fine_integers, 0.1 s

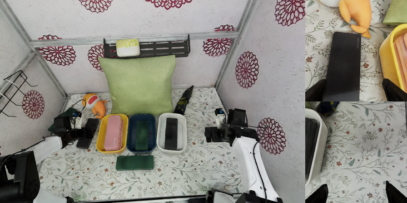R 282 -371 156, 50 1 -87, 0 -100 -1, 85. L 400 314 67, 63 -18 -76, -12 -98 13, 86. Camera -60 -60 832, 65 -2 -76, -6 -100 -3
28240,-37114,15648,-30270,-18,-8042,8494,40033,31399,6712,27986,-979,10043,8575

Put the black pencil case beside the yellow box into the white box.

28240,-37113,15649,-30292,-7,-8016,8570,40733,32494,6662,28711,-1844,10325,8616
